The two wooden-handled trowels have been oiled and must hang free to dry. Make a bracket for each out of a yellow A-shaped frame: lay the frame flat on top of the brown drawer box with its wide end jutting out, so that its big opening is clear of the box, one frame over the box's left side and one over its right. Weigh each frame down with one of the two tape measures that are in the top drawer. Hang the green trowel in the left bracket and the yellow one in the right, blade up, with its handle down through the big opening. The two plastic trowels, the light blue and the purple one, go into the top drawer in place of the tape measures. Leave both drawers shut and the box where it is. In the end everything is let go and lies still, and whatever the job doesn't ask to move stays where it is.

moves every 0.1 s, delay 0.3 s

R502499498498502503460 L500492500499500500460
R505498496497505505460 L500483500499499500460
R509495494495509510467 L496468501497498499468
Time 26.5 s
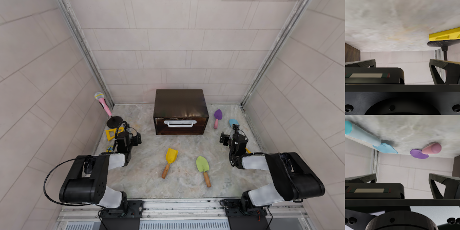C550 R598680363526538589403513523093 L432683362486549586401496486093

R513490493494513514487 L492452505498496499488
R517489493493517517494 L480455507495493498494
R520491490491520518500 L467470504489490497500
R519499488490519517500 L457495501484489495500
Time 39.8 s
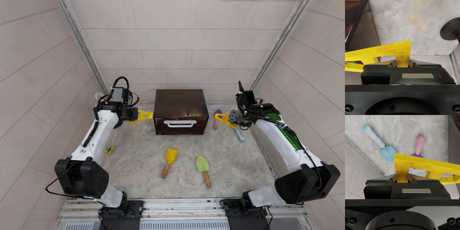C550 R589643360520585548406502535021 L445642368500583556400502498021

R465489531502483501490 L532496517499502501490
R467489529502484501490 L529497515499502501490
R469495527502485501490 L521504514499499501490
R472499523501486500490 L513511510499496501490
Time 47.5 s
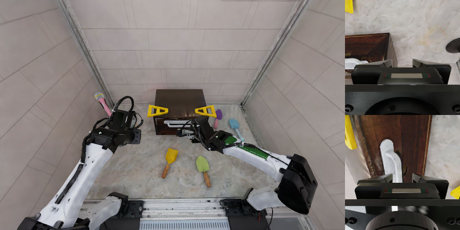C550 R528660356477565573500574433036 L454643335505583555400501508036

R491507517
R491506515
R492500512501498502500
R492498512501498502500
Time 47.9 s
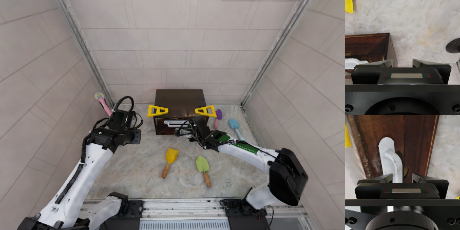C550 R526663360477563574501576435036 L454643335505583555400501508036

R492499512
R492500513
R492500513
R492499512
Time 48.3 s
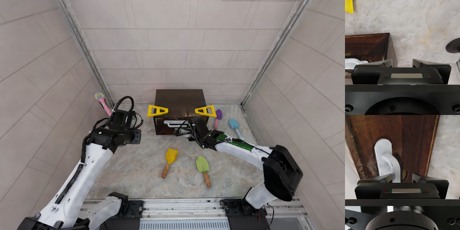C550 R525665362477564574502576435036 L454643335505583555400501508036

R493498510
R494497508
R494495506
R494495506
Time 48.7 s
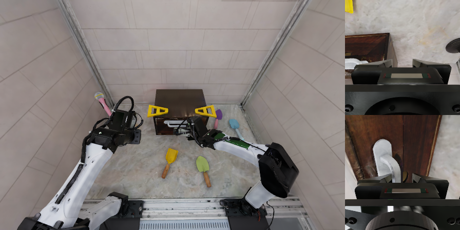C550 R525667364477564574502576435036 L454643335505583555400501508036

R494495506
R494495506
R495496505
R497497503
R499498502
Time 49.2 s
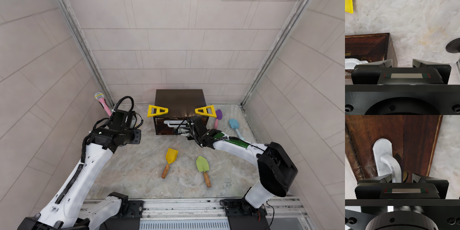C550 R524667365476563573502576435036 L454643335505583555400501508036

hold
hold
R500500500500500500463
R499500500500500500463
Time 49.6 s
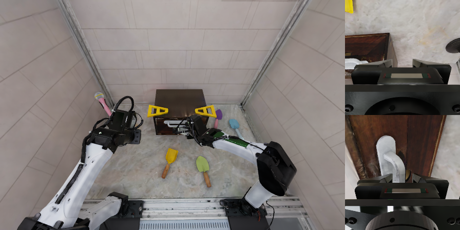C550 R523666366475563574502576435036 L454643335505583555400501508036

R500501500500500500484
R500502499500500500486
R500502499500500500486
R500502499499500500486
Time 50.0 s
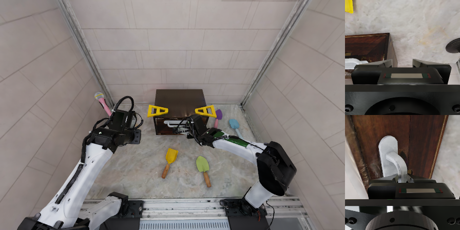C550 R523666367475562574502577436014 L454643335505583555400501508036

R500502499
R500502499
R500502499
R500502499
R500502490
R500502480
R501502466
R502503453
R502503457
R502503456
R502502454
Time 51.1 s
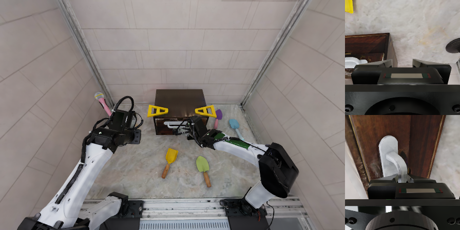C550 R523665363474562574502577437014 L454643335505583555400501508036

R502503454
R502503450
R502503450
R502503453
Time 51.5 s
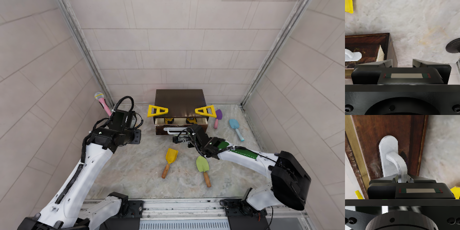C550 R523665351474562574502577437014 L454643335505583555400501508036

R502503452
R502502453
R502502454
R502502459
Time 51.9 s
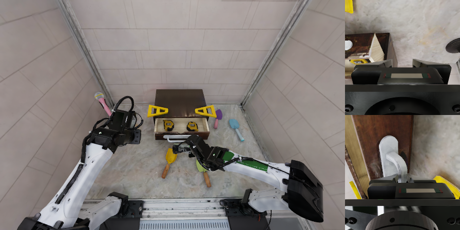C550 R524665337475562575503577437014 L454643335505583555400501508036

R502502465
R502502471
R502502475
R502502478
